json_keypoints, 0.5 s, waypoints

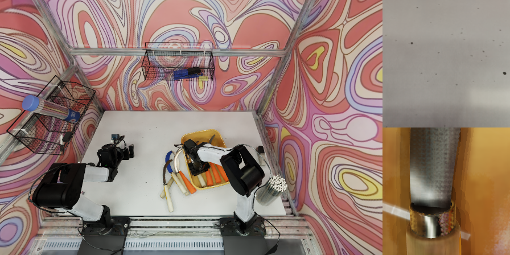R 262 -116 19, 7 -2 -100, 39 -92 5, 32. L 383 307 85, 89 4 -45, 4 -100 0, 93. Camera -139 -72 883, 64 0 -77, 0 -100 0
{"right": {"points": [254.0, -113.2, 138.8, 252.4, -92.2, 17.8, 272.6, -140.0, 20.4]}, "left": {"points": [276.2, 302.4, 138.7, 385.9, 250.6, 84.8, 381.0, 363.7, 85.0]}}

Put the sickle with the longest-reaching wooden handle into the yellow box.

{"right": {"points": [259.3, -106.7, 188.4, 262.2, -81.3, 68.1, 282.8, -130.8, 70.1]}, "left": {"points": [276.2, 302.4, 138.8, 385.8, 250.6, 85.0, 380.9, 363.7, 85.1]}}
